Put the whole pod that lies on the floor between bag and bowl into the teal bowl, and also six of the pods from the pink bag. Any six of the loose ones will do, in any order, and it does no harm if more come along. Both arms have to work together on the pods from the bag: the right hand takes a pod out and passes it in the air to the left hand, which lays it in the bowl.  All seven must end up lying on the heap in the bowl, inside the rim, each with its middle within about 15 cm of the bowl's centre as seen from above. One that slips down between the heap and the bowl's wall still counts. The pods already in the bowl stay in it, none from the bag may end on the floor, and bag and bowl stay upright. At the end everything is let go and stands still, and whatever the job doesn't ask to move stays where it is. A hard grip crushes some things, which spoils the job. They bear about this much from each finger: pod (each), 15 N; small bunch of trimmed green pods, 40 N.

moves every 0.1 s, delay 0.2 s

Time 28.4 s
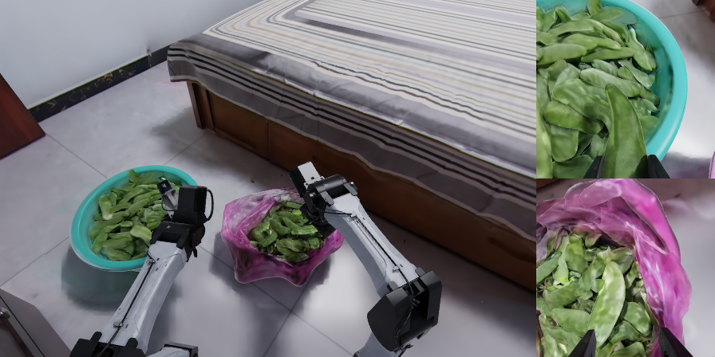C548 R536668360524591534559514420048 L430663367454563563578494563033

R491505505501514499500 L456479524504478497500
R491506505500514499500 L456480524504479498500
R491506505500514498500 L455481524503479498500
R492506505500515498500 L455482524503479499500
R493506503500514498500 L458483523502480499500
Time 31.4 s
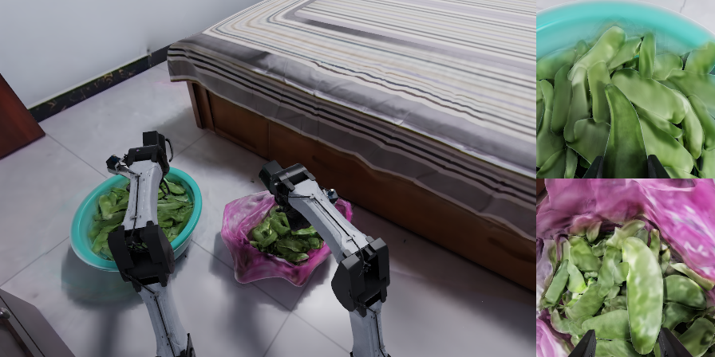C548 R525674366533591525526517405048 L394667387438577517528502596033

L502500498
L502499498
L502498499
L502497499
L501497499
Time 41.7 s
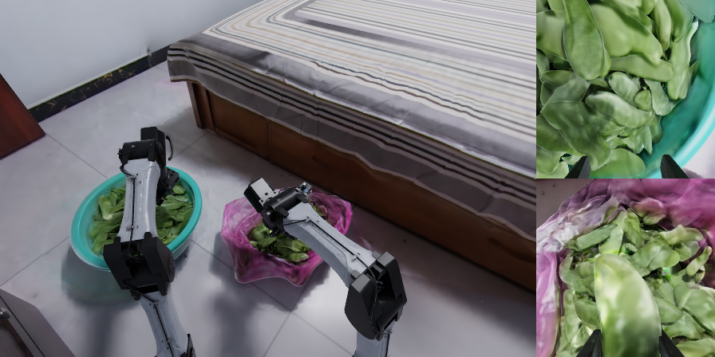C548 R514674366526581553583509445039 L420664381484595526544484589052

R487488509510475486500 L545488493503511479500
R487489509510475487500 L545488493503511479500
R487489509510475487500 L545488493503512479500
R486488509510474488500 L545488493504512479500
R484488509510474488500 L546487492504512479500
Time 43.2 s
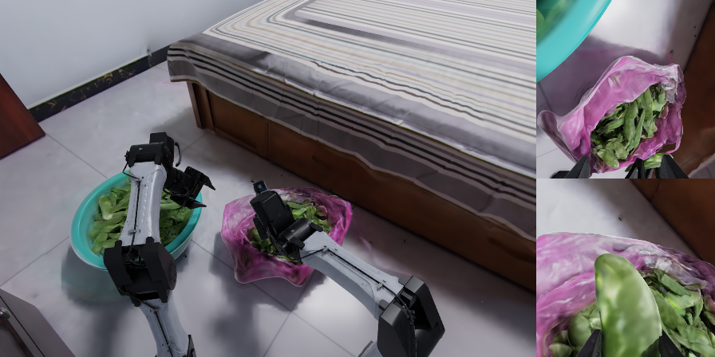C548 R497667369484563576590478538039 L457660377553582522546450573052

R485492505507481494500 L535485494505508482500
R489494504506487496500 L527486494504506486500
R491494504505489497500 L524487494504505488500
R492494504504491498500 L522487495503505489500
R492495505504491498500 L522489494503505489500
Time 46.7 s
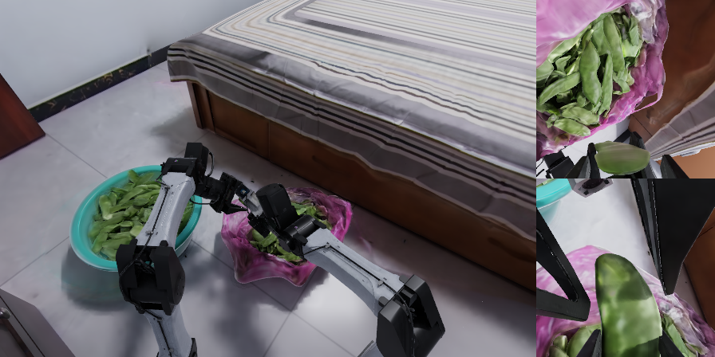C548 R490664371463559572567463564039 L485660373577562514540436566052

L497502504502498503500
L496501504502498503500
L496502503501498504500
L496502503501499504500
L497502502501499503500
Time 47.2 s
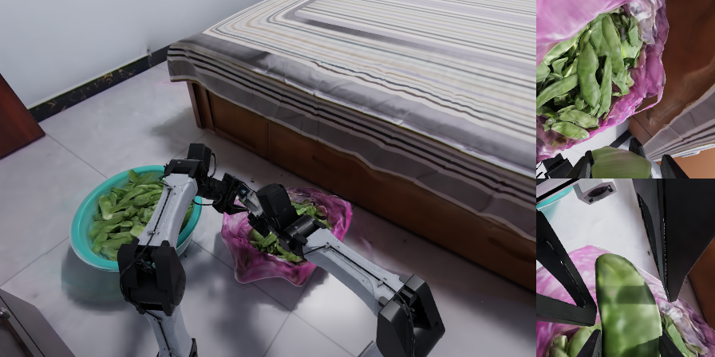C548 R490664371463559572567463564039 L486661374577562515540435565052

L498500501
hold
hold
hold
hold
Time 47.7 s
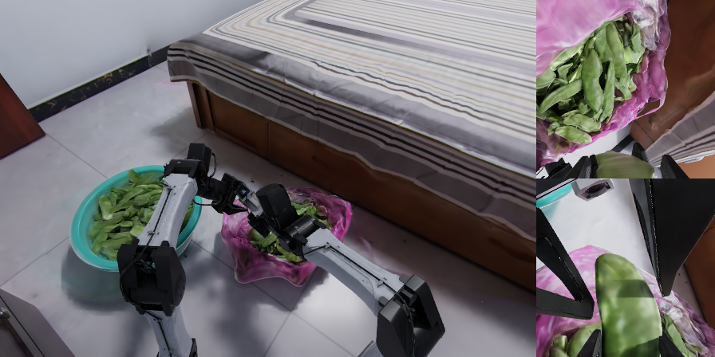C548 R490664371463559572567463564039 L485661374575565516541436565053

L500499500500500500495
L500499501500500500495
L500499501500500500495
L500499501500500500495
L500499501500500500495
L500499500500500500495
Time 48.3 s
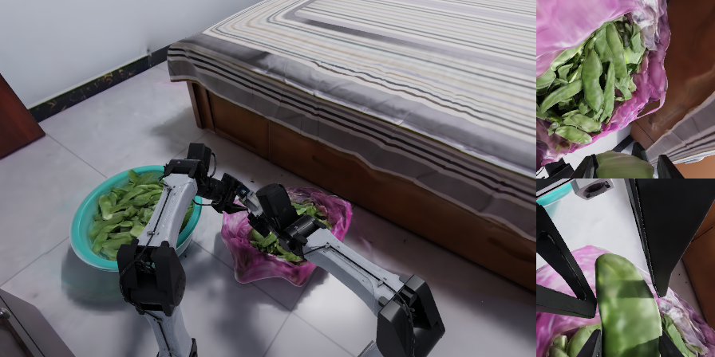C548 R490664371463559572567463564039 L485661374575565516541436565045

L500500500500500500495
hold
hold
hold
hold
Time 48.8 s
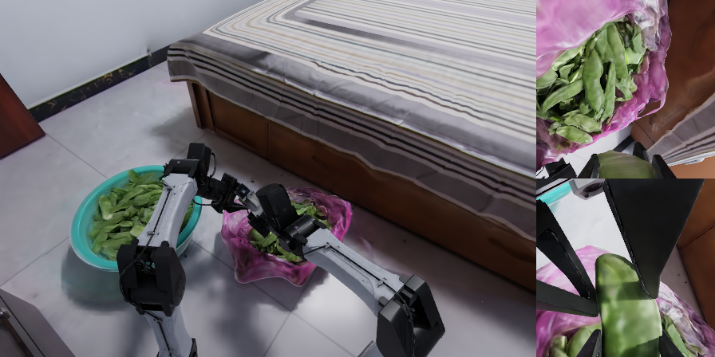C548 R490664371463558573567463564039 L485661374574565516541437565039

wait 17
L501499501500500499506
L501499501500500499507
hold
hold
hold
hold
hold
hold
hold
hold
hold
hold
hold
hold
hold
L500502499
hold
hold
hold
hold
hold
L500501499500500500492
L499501499500500500492
L500501500500500500495
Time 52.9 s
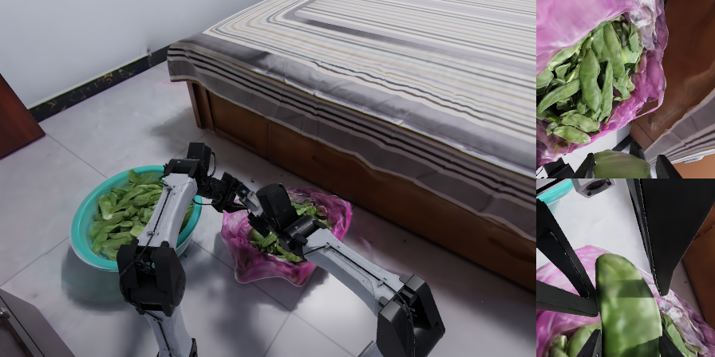C548 R490664371464558573567463564039 L485661374575564516541436565043

hold
hold
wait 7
L499500501500500500507
L499500501500500500507
hold
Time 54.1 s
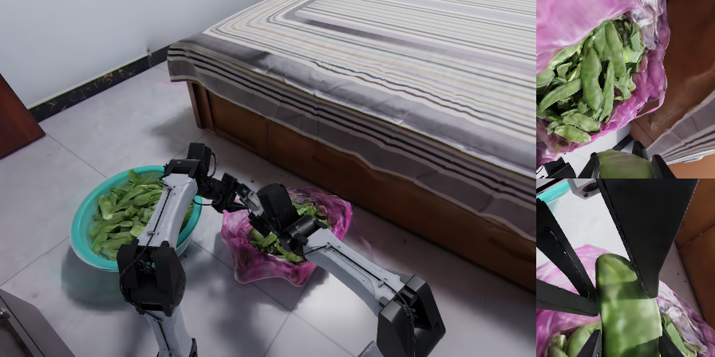C548 R490664371464559572567463564039 L485661374575564516541436565040

R500498502
R500498502
R500498501
R499498501
R499498501
R500498501
R500498502
R500498502
R499498501
R499498501
R499498501
R500498501
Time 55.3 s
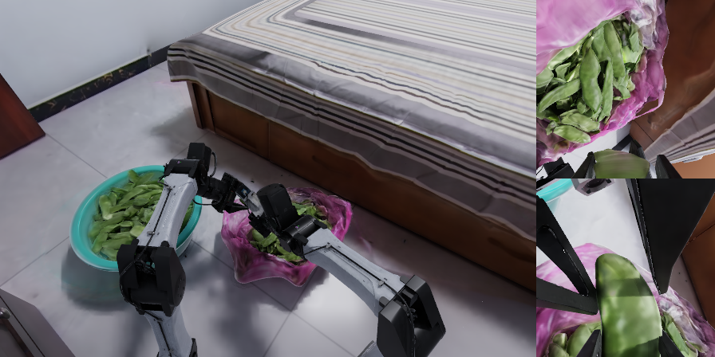C548 R490664371464559572567463564039 L485661374575564516541436565045

R499498501
hold
hold
R500498501
R500498501
R500498501
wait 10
L500500500500500500491
L500500500500500500491
L500500500500500500495
hold
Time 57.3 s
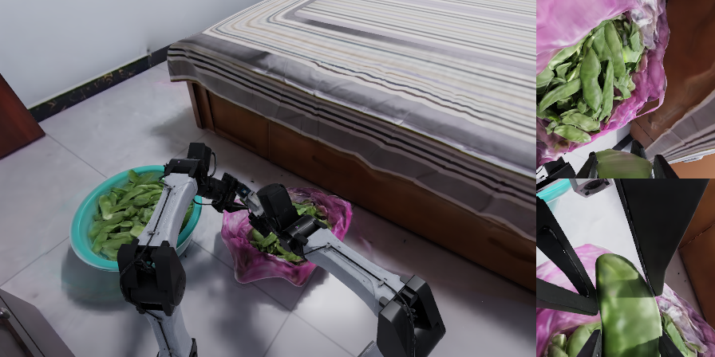C548 R490664371464559573568463564039 L485661374575564516541436565038

hold
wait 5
R499500500499500500514
R499501500499500500510
R500501500499500500505
R502504499
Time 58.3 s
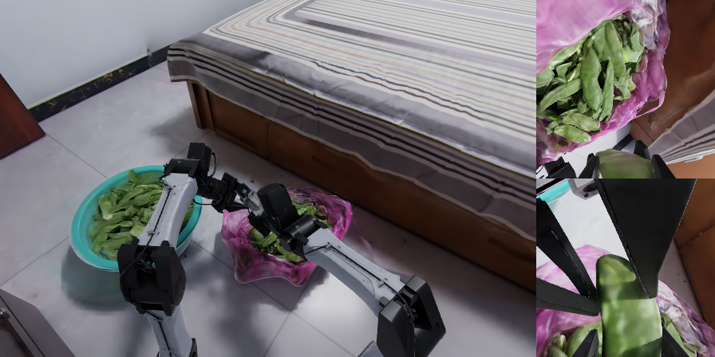C548 R490663372463558573568463564051 L485661374575564516541436565038

R502505499
R502505499
R501505499
R505500493
R508493487
R511492483498505501500
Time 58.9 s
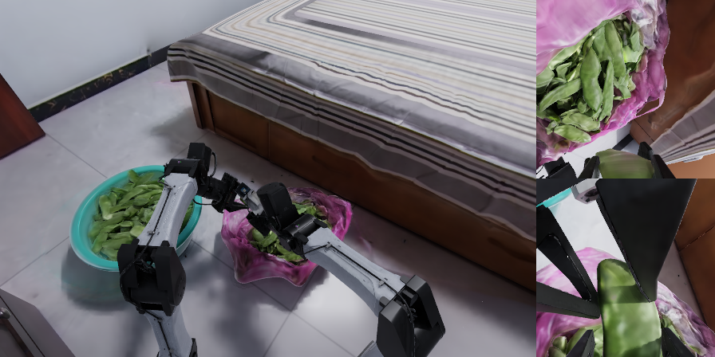C548 R490663371463559572567463564050 L485661374575564516541436565038

R513489479497510503500
R512492481495515505495 L487499499498495500500
R513500485493520506495 L473499499496489500500
R513506489491523506495 L462498498494484499500
R513506493492525506495 L455497496492481499500
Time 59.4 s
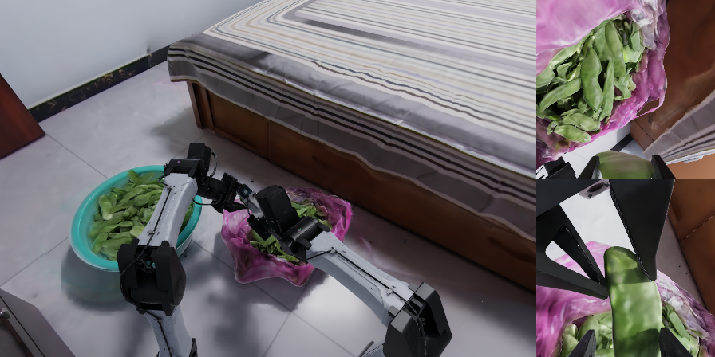C548 R491662366467561572572468561047 L484661374575564516540436566038

R511505497492526507495 L456493494493480499500
R510507499492526507495 L458492492493480499500
R510510498492526506500 L459494491491480499500
R511510497492526506500 L458496492490479499500
R510509497492526506500 L457498491489478499500
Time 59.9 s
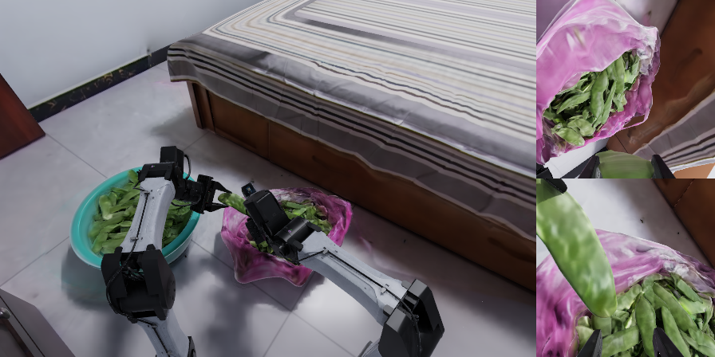C548 R493666364482568571589481541038 L466660376571564530520442579038

R510509497492526506500 L457499490489478499500
R511509497492526505500 L457498489489478499500
R511511496491526505500 L457498489489478500500
R511511496491526505500 L458499489488478500500
R511511495491526504500 L458498490488477500500
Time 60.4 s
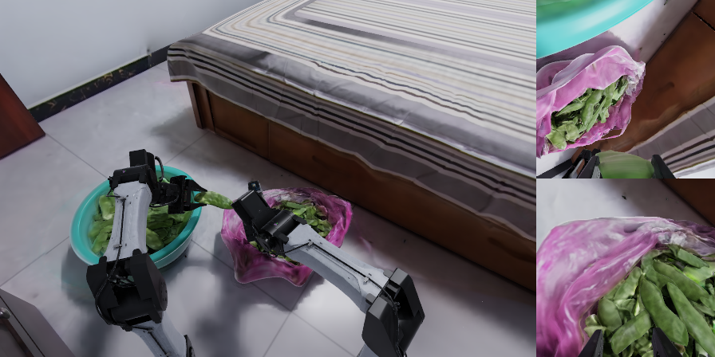C548 R493669364495575566598492516038 L448659376563566540497450587038

R512512494491525504500 L457495491489477500500
R512512493492525503500 L456494492489477500500
R512512493491525503500 L455495492489477500500
R511512494491525503500 L456498492488477499500
R511512493491525503500 L456503493487477498500
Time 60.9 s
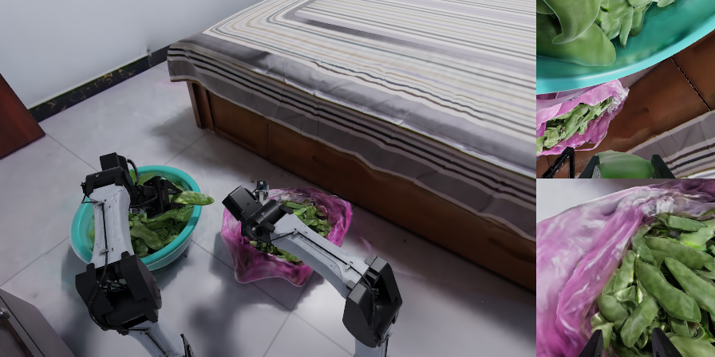C548 R494674363506582557599501488038 L432657374552570549473459587038

R512513492490525503500 L455506493486477498500
R512514491489524503500 L455507493486477498500
R511514491489524504500 L455506493486477498500
R513515491489524503500 L455505492486477497500
R514515491489525503500 L455505491486477497500
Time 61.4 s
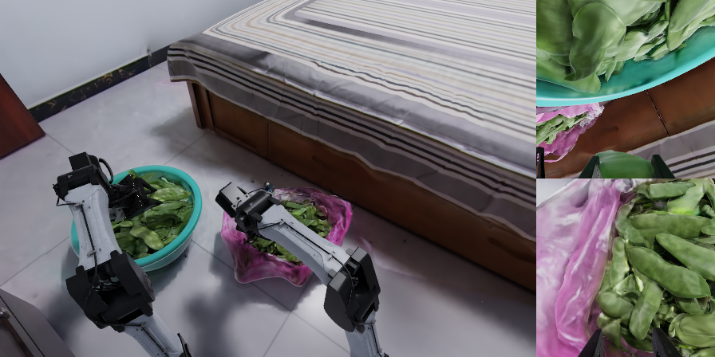C548 R493677363513588545592506462038 L414656374540574554450468580038

R513514491489523503500 L458506490487478497500
R513513491490521502500 L464507490487480497500
R512511491490518501500 L471507490488483497500
R511508492493513500500 L481506491490488498500
R511507493494511499500 L484507491491490498500
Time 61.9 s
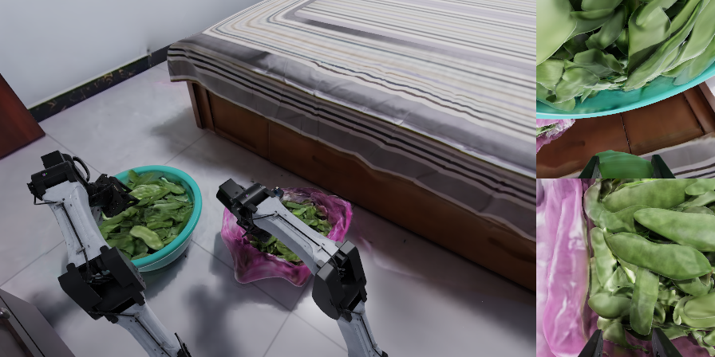C548 R494681362516593533580507441038 L400655374530578555433475570038

R511507493494509498500 L485507491492490498500
R511507494494509498500 L484507491492490499500
R510507495495508498500 L484507491493491499500
R510506495495507498500 L485506492493492499500
R510505495495507498500 L486506493493492499500
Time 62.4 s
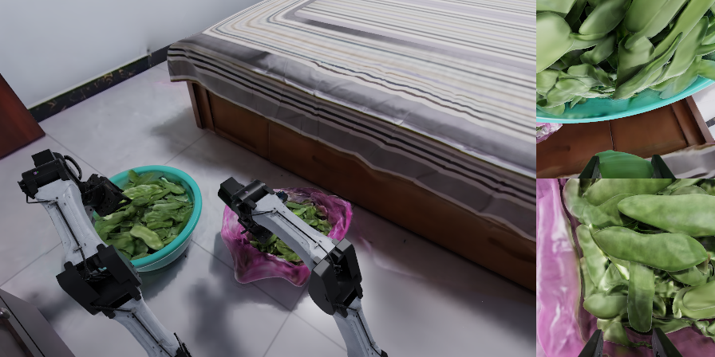C548 R494683361516595527572508431038 L394655374525580554426480564038

R510505495495506497500 L486507493493492499500
R510506495495506497500 L488507492493493498500
R510505495496504496500 L491507492494494498500
R510504495496503496500 L493507492494495499500
R510503496497502496500 L496507492494496499500
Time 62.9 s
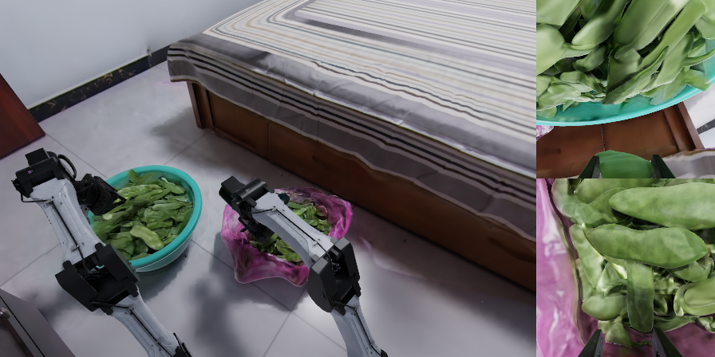C548 R494684361515596524568507427038 L390655374523581554423481561038

R510502496497502496500 L496507493495496499500
R510502497497502496500 L496507493495496499500
R509502497498502496500 L496507494495496499500
R506502498499501497500 L497507494496497499500
R504501498 L497505496497498499500
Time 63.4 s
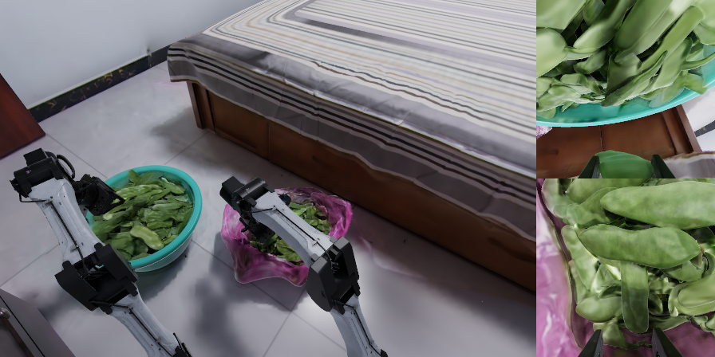C548 R496685360517596521566504425038 L390655373522582553422482560038

R503500500 L499504497
R502500500 L500504498
R502500500 L501502500
hold
hold
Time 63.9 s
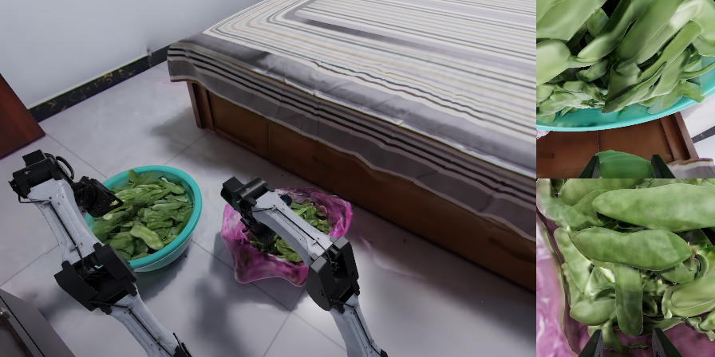C548 R497685360519596520566503425038 L389657372521583551421484559038

hold
hold
hold
hold
hold
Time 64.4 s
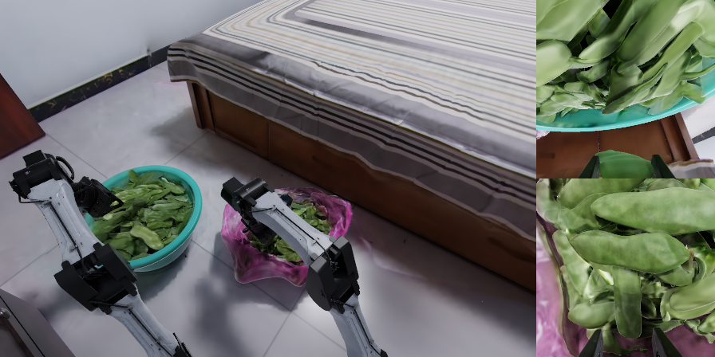C548 R497685360520596520566503425038 L389657372521583551421484559038

hold
R502507503497500500500 L500507500
R505516505494501499500 L500515499
R506522506493501498500 L499518499
R506526506493501498500 L497509500505500505500
R503523504494500500500 L495498502508500507500
R501520502496499501500 L493495503509500508500
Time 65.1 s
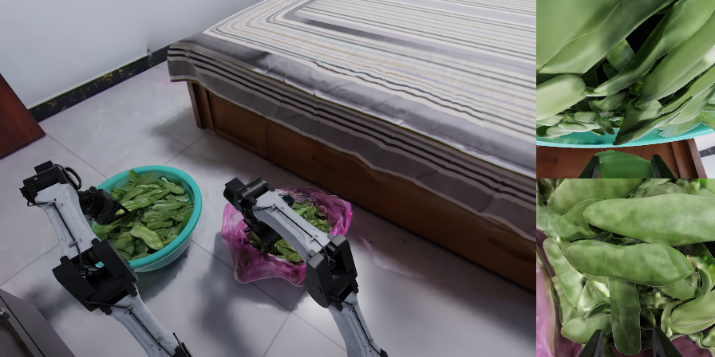C548 R499689361522596517565499424038 L390668371527585545420494560038

R500521502497499502500 L492496505508500507500
R499522503498499502500 L492501505507500506500
R498515503498499503500 L493496505506501506500
R497508503499499503500 L493495505506501506500
R498504502499499503500 L494493505506501506500
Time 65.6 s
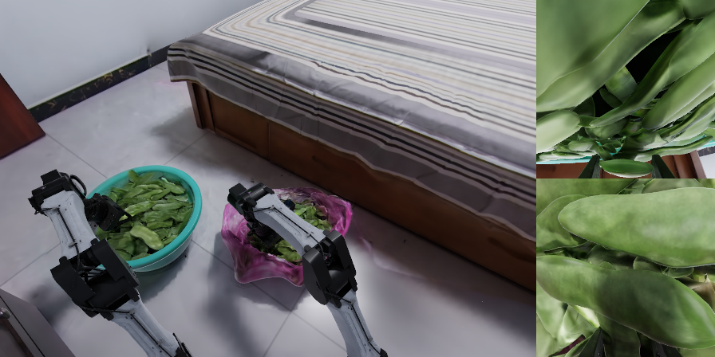C548 R501697362524596514564495424038 L389675371525585546420491559038

R498503501498499503500 L495497503505501505500
R498503501498499503500 L496494502505501504500
R498502501498499502500 L496492502505501504500
R498502500 L496492502505501504500
R498502500 L497494502504501504500
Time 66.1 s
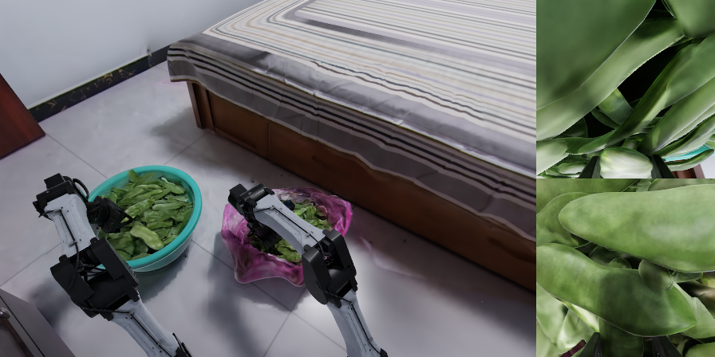C548 R501697362524596514565495424037 L388678372524585548420490559037

R498502501 L497495502504501504500
R498502501 L496493502505501504500
R498502501 L497491502505501504500
R498502501 L497488502505501504500
R498502501 L497488502504501504513
